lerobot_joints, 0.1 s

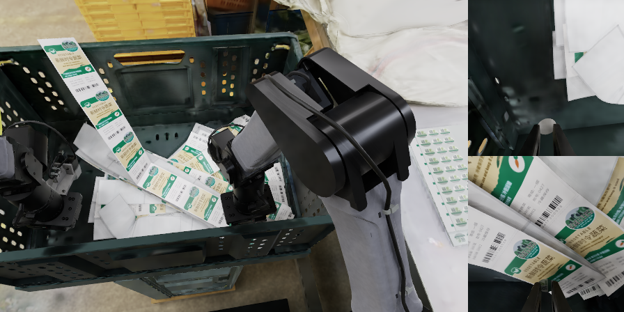R joints 24 135 57 -23 0 20, 242 -117 -127, -18 -7 -98, 7 -100 6, 12. L joints 5 129 54 -18 1 17, 287 258 -109, -7 -1 -100, -22 -98 2, 15. Camera 73 -9 588, 41 -13 -90, -15 -99 7
{"right_j1.pos": 24.3, "right_j2.pos": 135.2, "right_j3.pos": 57.3, "right_j4.pos": -22.9, "right_j5.pos": 0.2, "right_j6.pos": 19.9, "right_grip.pos": 14, "left_j1.pos": 4.6, "left_j2.pos": 129.4, "left_j3.pos": 53.7, "left_j4.pos": -17.6, "left_j5.pos": 0.7, "left_j6.pos": 16.9, "left_grip.pos": 16}

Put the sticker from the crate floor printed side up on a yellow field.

{"right_j1.pos": 24.6, "right_j2.pos": 136.2, "right_j3.pos": 59.3, "right_j4.pos": -23.4, "right_j5.pos": -0.2, "right_j6.pos": 20.3, "right_grip.pos": 0, "left_j1.pos": 3.5, "left_j2.pos": 125.3, "left_j3.pos": 55.3, "left_j4.pos": -21.7, "left_j5.pos": 0.7, "left_j6.pos": 14.8, "left_grip.pos": 0}
